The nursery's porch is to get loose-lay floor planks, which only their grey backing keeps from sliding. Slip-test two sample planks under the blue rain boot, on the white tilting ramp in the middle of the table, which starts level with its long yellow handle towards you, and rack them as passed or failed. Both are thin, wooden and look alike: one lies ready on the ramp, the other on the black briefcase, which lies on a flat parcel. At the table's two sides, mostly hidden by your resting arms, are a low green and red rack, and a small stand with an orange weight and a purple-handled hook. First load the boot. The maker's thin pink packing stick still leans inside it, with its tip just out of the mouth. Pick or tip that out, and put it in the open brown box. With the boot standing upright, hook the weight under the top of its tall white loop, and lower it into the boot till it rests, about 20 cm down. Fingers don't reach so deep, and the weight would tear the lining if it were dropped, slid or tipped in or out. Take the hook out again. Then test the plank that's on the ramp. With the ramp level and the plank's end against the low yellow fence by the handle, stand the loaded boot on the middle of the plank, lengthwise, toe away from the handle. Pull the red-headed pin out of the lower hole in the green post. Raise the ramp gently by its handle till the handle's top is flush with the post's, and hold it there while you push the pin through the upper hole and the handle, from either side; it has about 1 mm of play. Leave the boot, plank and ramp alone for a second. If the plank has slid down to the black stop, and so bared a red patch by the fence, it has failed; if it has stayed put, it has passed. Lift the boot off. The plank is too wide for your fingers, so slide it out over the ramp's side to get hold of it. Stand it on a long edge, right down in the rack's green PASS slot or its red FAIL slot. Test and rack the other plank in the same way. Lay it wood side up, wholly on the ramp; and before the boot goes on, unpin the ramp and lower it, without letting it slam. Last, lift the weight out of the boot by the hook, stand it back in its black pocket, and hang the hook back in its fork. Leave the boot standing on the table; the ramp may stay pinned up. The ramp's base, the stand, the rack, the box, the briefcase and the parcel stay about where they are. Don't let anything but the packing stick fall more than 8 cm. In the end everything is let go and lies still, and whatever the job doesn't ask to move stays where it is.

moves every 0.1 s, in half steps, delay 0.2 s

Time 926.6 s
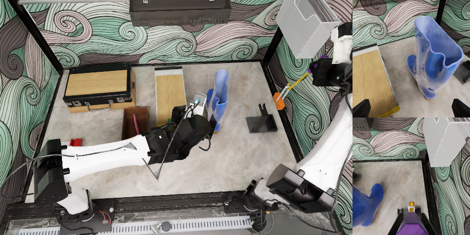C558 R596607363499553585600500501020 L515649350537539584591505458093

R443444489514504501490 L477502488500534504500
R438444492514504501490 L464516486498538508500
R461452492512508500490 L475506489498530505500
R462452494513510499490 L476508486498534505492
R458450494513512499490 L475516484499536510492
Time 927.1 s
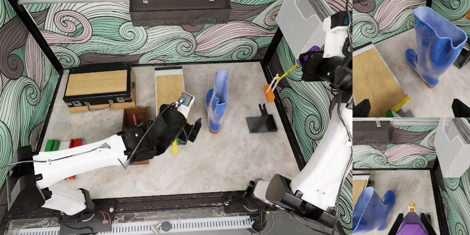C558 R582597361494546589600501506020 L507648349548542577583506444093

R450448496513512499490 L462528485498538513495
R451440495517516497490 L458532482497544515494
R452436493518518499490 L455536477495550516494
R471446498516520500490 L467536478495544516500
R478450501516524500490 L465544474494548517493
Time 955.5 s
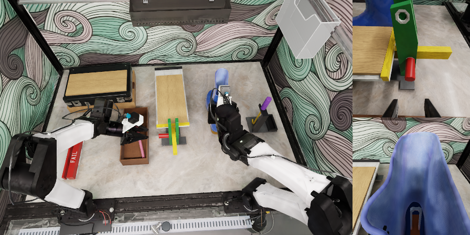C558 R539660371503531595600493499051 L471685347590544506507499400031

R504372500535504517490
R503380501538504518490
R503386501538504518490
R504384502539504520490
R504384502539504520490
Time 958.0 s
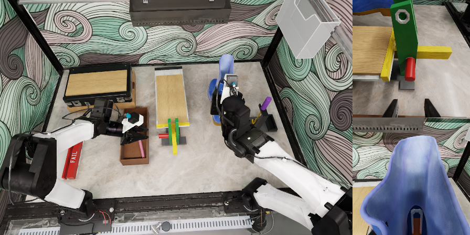C558 R540643371503520598600498497050 L471685347590544506507499400031

R501494502
R501494502
R500494500
R500494500
R494472501
R489448504503498501490
R467416507503494501490
R446384510504490502490
R424394508505488502490
R415420509504490502490
R417456508
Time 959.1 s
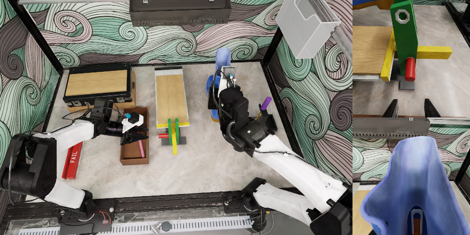C558 R532631373498519598600498502050 L471685347590544506507499400031

R422482512495500496490
R425490513495502496490
R431484512
R431478512502504499490
R429474513504506502490
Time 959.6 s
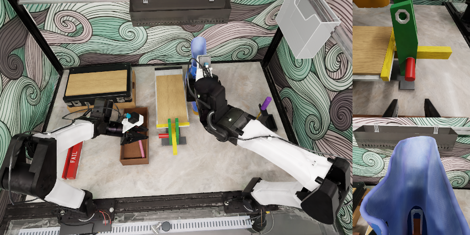C558 R513628375491520598600497509050 L471685347590544506507499400031

R444474511504506502490
R451478511505508504490
R463480512506508503490
R470478512506510503490
R475476509506510503490
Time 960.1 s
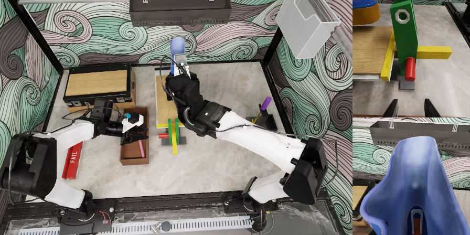C558 R499630378489522597599496512050 L471685347590544506507499400031

R481472506506510503490
R484470504507510505490
R487472505507508505490
R490472506506508503490
R491476505505508502490
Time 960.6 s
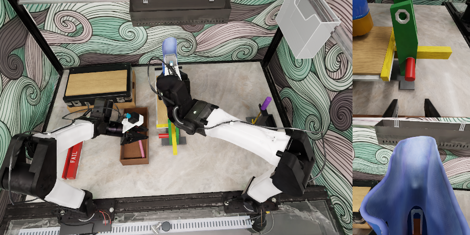C558 R493631379490521597599497511050 L471685347590544506507499400031

R489476504505508502490
R490476503504508502490
R496474500504508502490
R502472499504508502490
R505472497505508502490
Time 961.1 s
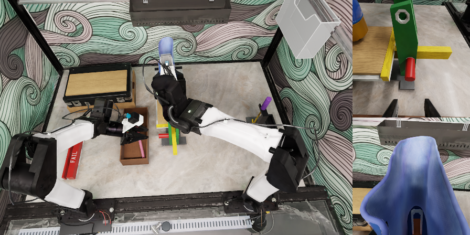C558 R490632381490521597599497511050 L471685347590544506507499400031

R506474499504508500490
R506476499504508500490
R506478499503506501490
R505488497
hold
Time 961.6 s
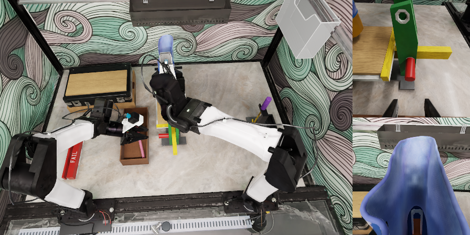C558 R490629381491519598600498509050 L471685347590544506507499400031

R502508499
R499510498
R499510498
R499506498
R498504501
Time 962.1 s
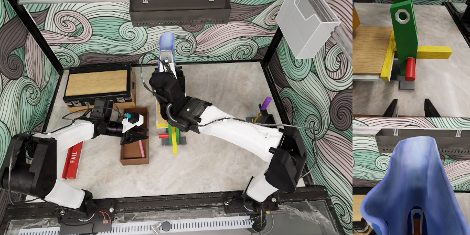C558 R491628381493518598600498507050 L471685347590544506507499400031

R497504499
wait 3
R493512499
R487524498503496501490
R482534496
R482542496
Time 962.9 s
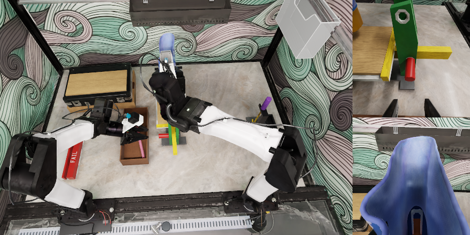C558 R491628380493519598600497507050 L471685347590544506507499400031

R486538499
R492534498
R499528498
R501522497
R502520495
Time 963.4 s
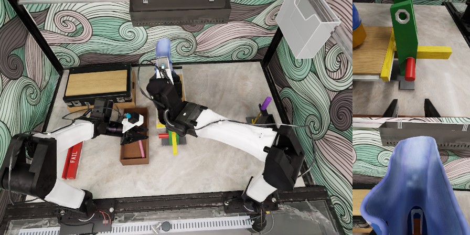C558 R488633379491519598600497509050 L471685347590544506507499400031

R503518494
R504516491504500500490
R506516490
R508514491
R510514490504502500490
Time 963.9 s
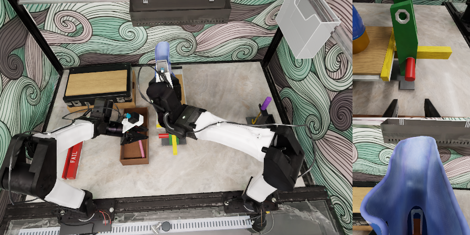C558 R487635378490518598599497510050 L471685347590544506507499400031

R510514490
R510514490
R508514491
R509514492
R508514491
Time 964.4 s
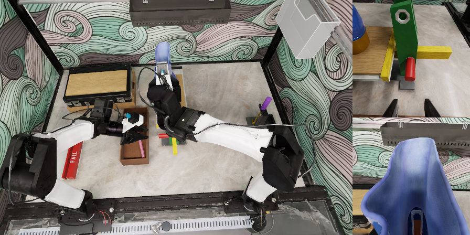C558 R487635378492515598600498509050 L471685347590544506507499400031

R508514491
R507514492
R504514495
R502512496497498495490
R501512497497498495490
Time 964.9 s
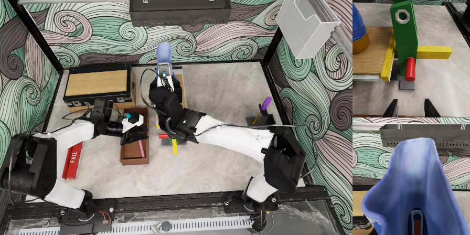C558 R488635377491514599600500509050 L471685347590544506507499400031

R501512497496498493490
R499512498496498493490
R500512500496500493490
R500512500497500495490
R499512498497500495490
R500512496497500495490
R501512493497500495490
R501512493497500495490
R500512491497500495514
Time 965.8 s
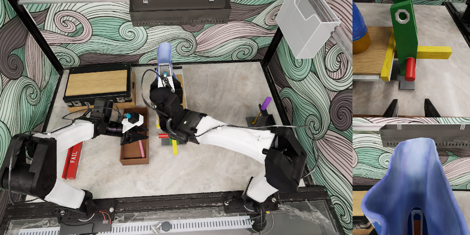C558 R488635377491514599600500509050 L471685347590544506507499400031

R501512493497500495512
R502510487498500497529
R500524488494500494518
R498542471491500489510
R497552451489500485500
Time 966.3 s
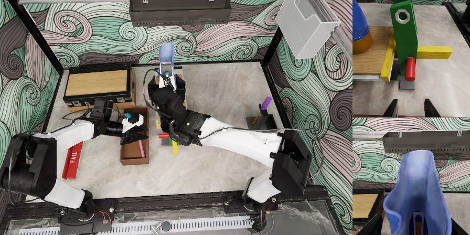C558 R489630374490510599599503510073 L471685347590544506507499400031

R501554428487502485500
R507554423487504485500
R505566424484504484500
R503586427482504480500
R501592449484504479500
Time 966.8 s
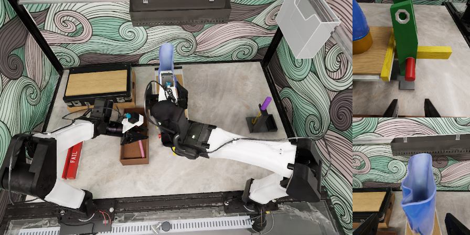C558 R489625358486509599599507513078 L471685347590544506507499400031

R494614462478502478492
R492628470477502479492
R485640465473498481495
R487630473477500479500
R491636473476500477493
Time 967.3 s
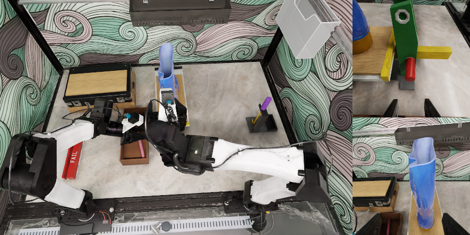C558 R487633347483516597598509515071 L471685347590544506507499400031

R494644469475502475493
R495654459472500475500
R500640468476500474500
R511640466475502473491
R520640461475504475491
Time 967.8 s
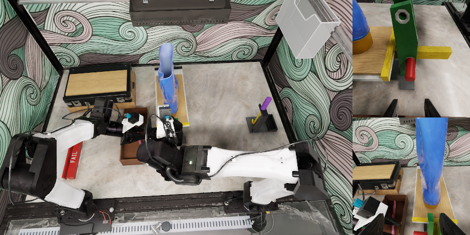C558 R485646339480526595598510518065 L471685347590544506507499400031

R522646453472504475495
R523632464477504472500
R538630465478508469492
R549628461479510471492
R554630453478512469500
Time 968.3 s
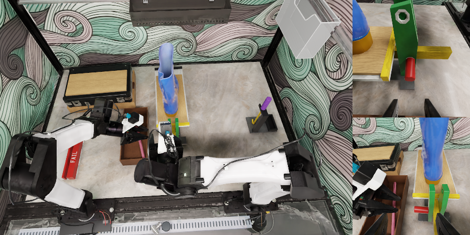C558 R485657332480535592598512517055 L471685347590544506507499400031

R562634460481514467493
R569626472486516467493
R573616482488516467500
R567600488491514468500
R553580493492512470500
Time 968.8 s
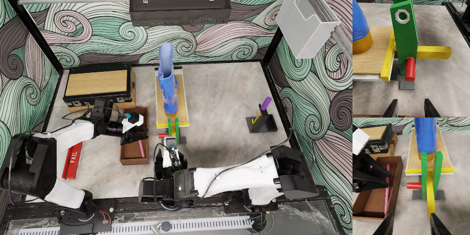C558 R491671323484544588599511513043 L471685347590544506507499400031

R545576502495510471500
R542574509497508470500
R539576512496506468500
R536572514497506470500
R533568514498506471500
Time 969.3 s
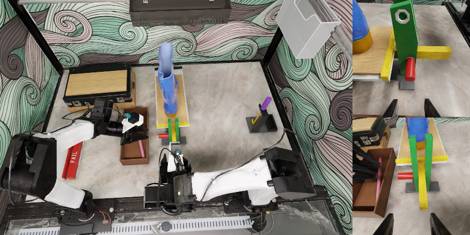C558 R493676322486546588599511510043 L471685347590544506507499400031

R534568515498506469500
R535570517498506469500
R537566516497506467500
R537560513498504469500
R535556510498504469500
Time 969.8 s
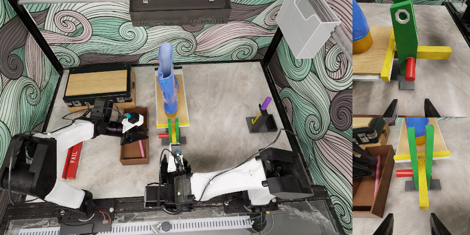C558 R493680323486546588599512509043 L471685347590544506507499400031

R537554509497504467500
R537550509497504467500
R537550509497506467500
R536546507498504471500
R530532504499504478500
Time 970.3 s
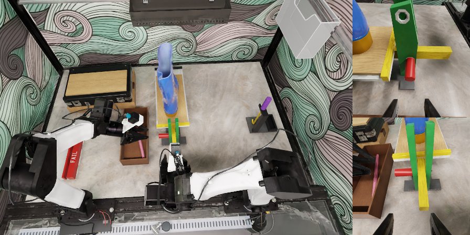C558 R493682324487546588599510509043 L471685347590544506507499400031

R522514502499502487500
R509502500499502494500
hold
hold
R496498500
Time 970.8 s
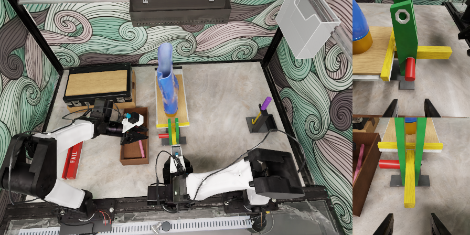C558 R498688324494548587600498508043 L471685347590544506507499400031

R494496501
R494496501
R493496499
R493496499
R495496498
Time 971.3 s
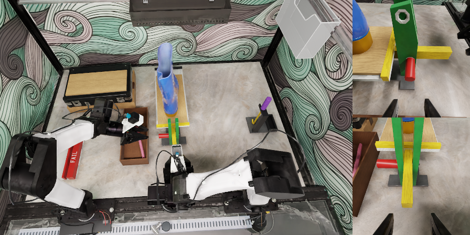C558 R498688325495548587600497507043 L471685347590544506507499400031

R497498499
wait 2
R495508519 L516508500
R493516536 L531516503
R490524552 L546524504
R492532555 L550532506
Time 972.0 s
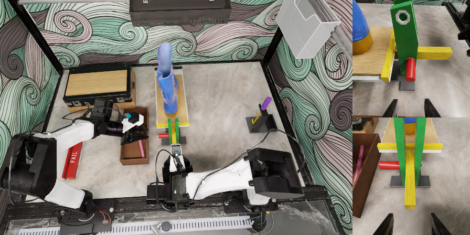C558 R497687326495548587600500507043 L472685347590543506507499400031

R490534552 L538528511
R489532545501494497500 L528520514503494501500
R489524529501494497500 L515512514504494502500
R490514515502494499500 L513510511
R493508504500494500500 L514512508
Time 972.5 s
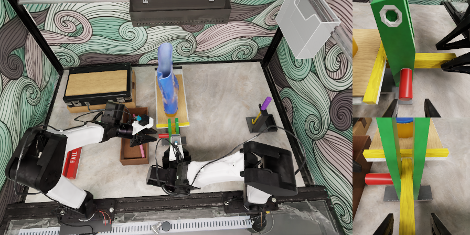C558 R497693337497549587600499504043 L480689347590543504506499400031

R498508501 L517514506
R503508501 L517516506
R504508500 L517516506
R507508501 L517516506
R504506500501498497460 L517516506
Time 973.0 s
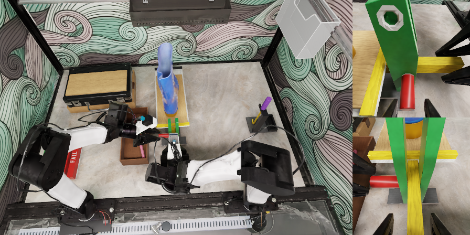C558 R495693338495548587600500506043 L483690348590544505506499400031

R503504501501500497460 L517516506
R500500500500500500478 L511512507
R500500500500500500484 L511512507
R500500500500500500484 L512512509
R500500500500500500484 L511510507
